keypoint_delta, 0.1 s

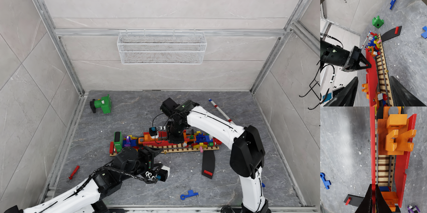R 56 762 422, -20 98 0, -7 -1 100, 6. L 4 706 313, 75 42 50, -4 79 -61, 64. Camera 888, 1 77 64, 100 -1 0

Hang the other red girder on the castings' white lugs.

R500498499499500506501500494 L499498499505499495503492501
